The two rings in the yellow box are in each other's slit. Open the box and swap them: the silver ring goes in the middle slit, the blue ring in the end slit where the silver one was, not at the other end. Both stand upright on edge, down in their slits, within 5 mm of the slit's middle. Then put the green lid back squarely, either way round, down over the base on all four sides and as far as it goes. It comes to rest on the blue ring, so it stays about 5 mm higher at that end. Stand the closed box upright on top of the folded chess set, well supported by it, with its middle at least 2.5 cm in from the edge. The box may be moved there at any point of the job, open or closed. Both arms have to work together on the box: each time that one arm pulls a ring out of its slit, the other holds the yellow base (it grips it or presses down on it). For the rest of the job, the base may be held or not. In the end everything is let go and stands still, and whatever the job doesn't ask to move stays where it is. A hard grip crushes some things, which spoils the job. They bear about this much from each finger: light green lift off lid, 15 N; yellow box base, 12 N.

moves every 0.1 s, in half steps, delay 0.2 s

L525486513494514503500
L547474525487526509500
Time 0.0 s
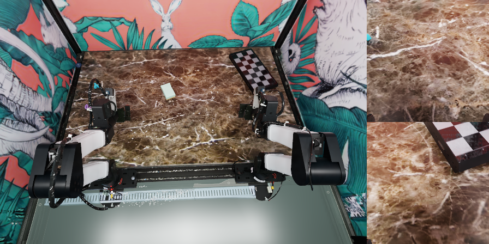C563 R580699375503560580600498498095 L425695371494555583600507503096

L547468527489526509500
L557464533487532509500
L562478525479536512500
L552486518481532510500
L558486523481536510500
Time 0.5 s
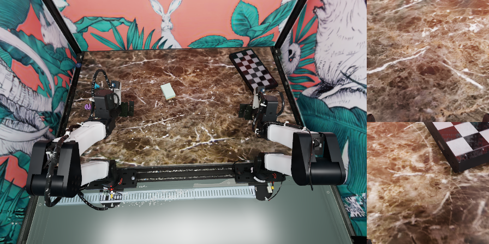C563 R580699375503560580600498498095 L432690375502559580599510490096

L562494521479540512500
L577500529474546513500
L585496534476550515500
L583502532474550515500
L581506527474552515500
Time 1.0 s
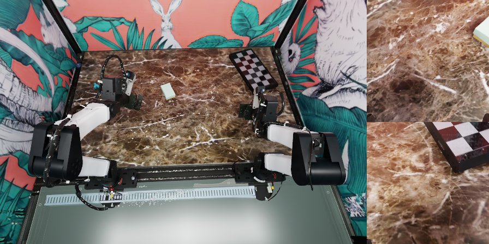C563 R580699375503560580600498498095 L444688382515570570593514466096

L580506525474552515500
L582508523474552515500
L582508521472552515500
L582508521472552515500
L575510514472550513500
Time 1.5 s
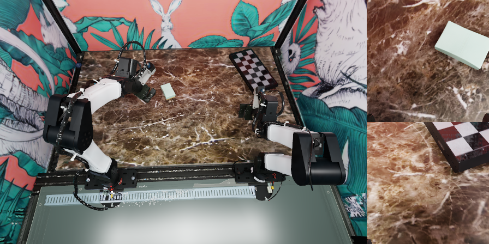C563 R580699375503560580600498498095 L460688391527580553577516438096

L564510507473544511500
L551512498475538509500
L532512487479526508500
L528510485481524506500
L528508487483520504500
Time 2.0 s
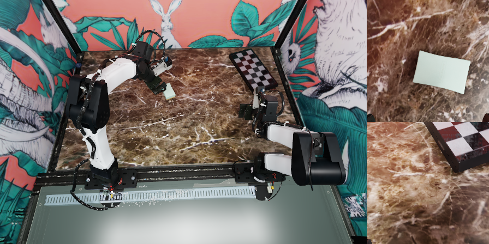C563 R580699375503560580600498498095 L473688399532588536557512419096

L530506497486520502500
L529506495488518503500
L525506493488516503500
L523506493488516503500
L523504495488516503500
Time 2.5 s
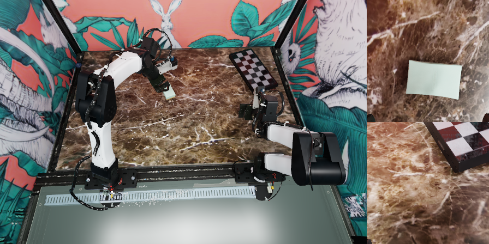C563 R580699375503560580600498498095 L477689399532591527548509413096

L521506494488514501500
L517506490490512501500
L512506487490508499500
L510506487492506499500
L509504491494504497500
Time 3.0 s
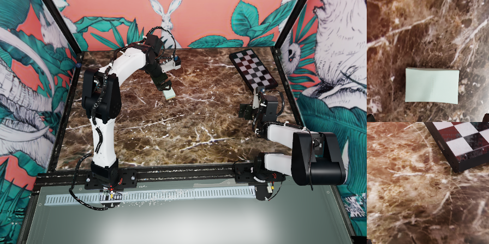C563 R580699375503560580600498498095 L480689401531592522543507410096

L511504493494504497500
L511504493494504497500
L509502493496504498500
L507502495
L502500496
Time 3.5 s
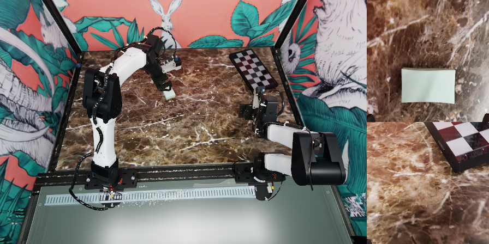C563 R580699375503560580600498498095 L480690400532593520541505409096

hold
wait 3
L499530508498500502500
L500554514496502504500
L500558516496502504500
L500558516496500504500
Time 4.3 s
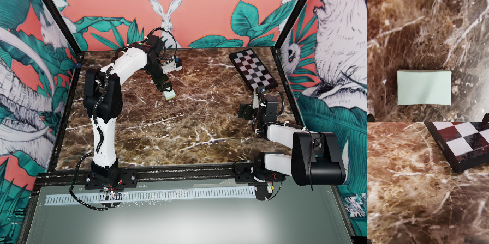C563 R580699375503560580600498498095 L481691399532593518540504409096

L500542518
L500534520502498500500
L500532518
L498528514500498502500
L499524510
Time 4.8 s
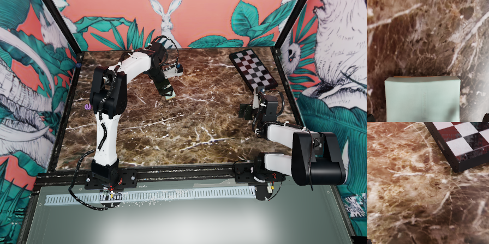C563 R580699375503560580600498498095 L481702400531594513539500408096

L497520508500498502500
L499518510
L497520508500498502500
L497524506
L497522506498498502500
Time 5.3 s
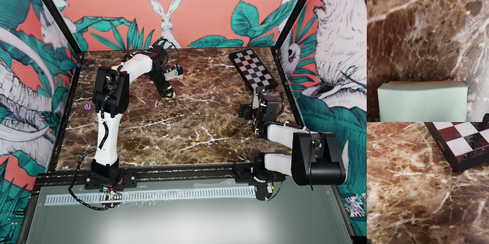C563 R580699375503560580600498498095 L481706401530595512539499408096

L499514506
L497510506
L499504506
L499500508
L499500508
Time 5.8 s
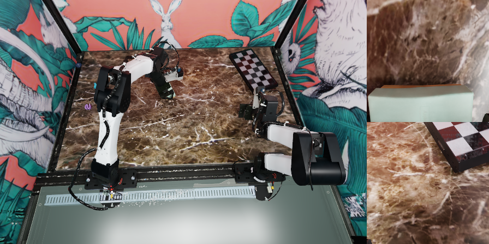C563 R580699375503560580600498498095 L481709400529595510539497408096

L499500508
L499500506
L498502504
L498502504
L498500504
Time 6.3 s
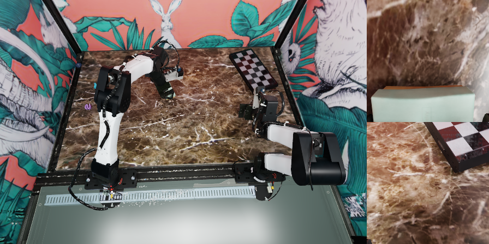C563 R580699375503560580600498498095 L482709401530595511539498408096

hold
hold
hold
L498500500502500502481
L498498500502500502481
L498498500500500502490
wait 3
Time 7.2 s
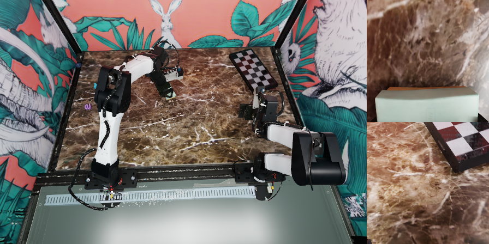C563 R580699375503560580600498498095 L482709401529595511540499408080

L505500489500510500500
L514500481500518500500
L521502474498526500500
L526502467498532500500
L535502456498540500500
L544502449496546498500
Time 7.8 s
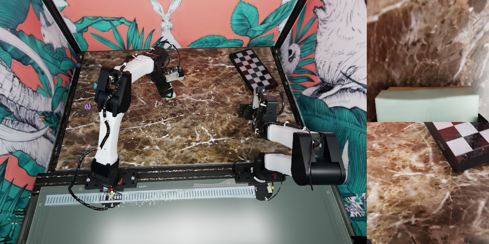C563 R580699375503560580600498498095 L482709401529595510534500406080

L551502441496550498500
L554500436494552497500
L552500433494554495500
L548500433492554495500
L546500435494552495500
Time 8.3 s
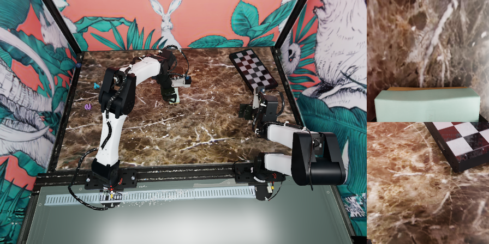C563 R580699375503560580600498498095 L490709394529596504509501400080

L546498433494552495500
L546500431492552495500
L544498429492552495500
L542498428492552495500
L540500428492552495500
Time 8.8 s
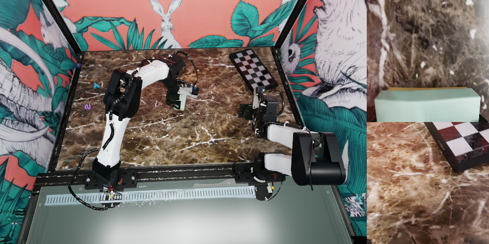C563 R580699375503560580600498498095 L498709384529596495479501402080

L538500428492550495500
L537500426492550495500
L534500429492546497500
L532500431490542497500
L522498448490528497500
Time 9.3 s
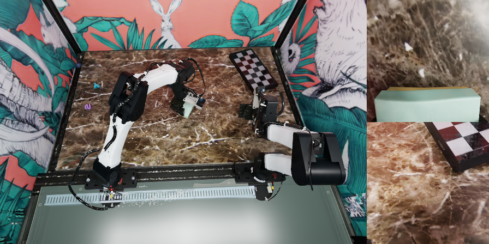C563 R580699375503560580600498498095 L506709373526596487452501412080

L512500465490516497500
L503492476491506495500
L502484480492504495500
L502472482493504493500
L502458480495504491500
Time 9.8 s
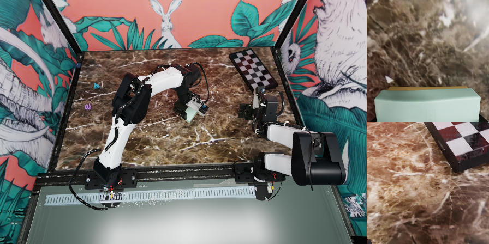C563 R580699375503560580600498498095 L509709368524596484441501419080

L502438484497502490500
L504420484502500486500
L496402481504490486500
L489396475504480486500
L467424452499464488500
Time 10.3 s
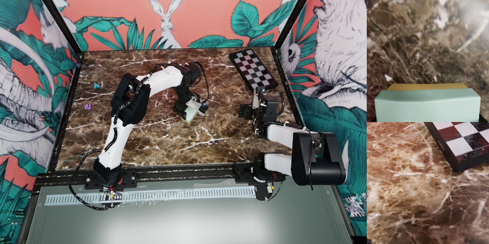C563 R580699375503560580600498498095 L509705367525596484441502419080

L447462434493454491500
L438488427491450495500
L442494439492452495500
L458490459497458494500
L456490461501460492500
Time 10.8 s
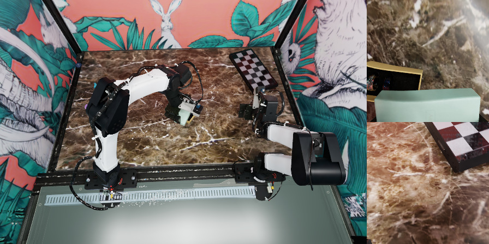C563 R580699375503560580600498498095 L499696356528595489459501409080

L451494456501458494500
L458496465501466494500
L467514474503472494500
L476532483505478492500
L480534484505484494500
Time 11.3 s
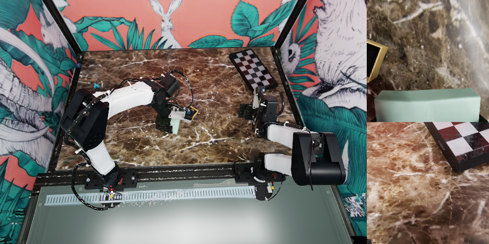C563 R580699375503560580600498498095 L490696346531595494480500402080

L489534493505492494500
L501526506507496493500
L501530506507498493500
L498532502503500494500
L494532497500500498500
